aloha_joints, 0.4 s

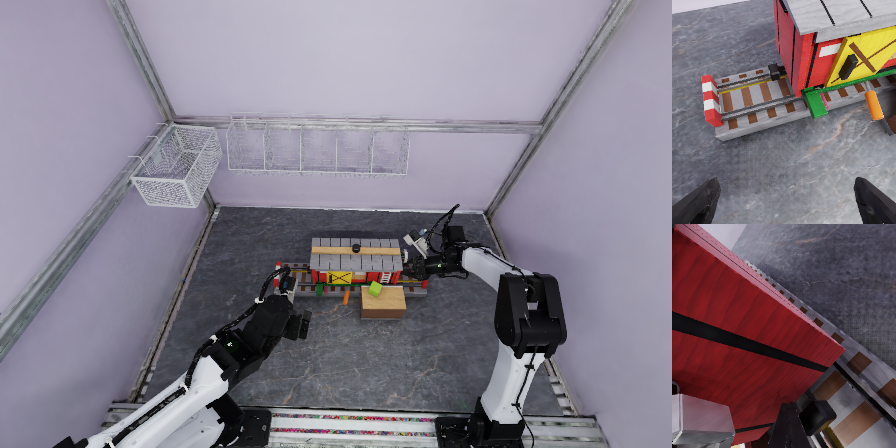R joints 2 117 80 -38 -59 -25, 408 -143 97, 11 86 -50, 62 -46 -64, 0. L joints -37 52 33 -22 -17 -14, 256 167 149, 74 -21 -64, -27 -96 0, 89. Camera -51 50 859, 64 1 -77, 3 -100 1
[-0.647, 0.907, 0.570, -0.390, -0.292, -0.249, 0.97, 0.042, 2.039, 1.388, -0.655, -1.022, -0.441, 0.00]

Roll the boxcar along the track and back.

[-0.642, 0.907, 0.569, -0.388, -0.291, -0.252, 0.98, 0.134, 1.986, 1.340, -0.448, -0.989, -0.261, 0.00]
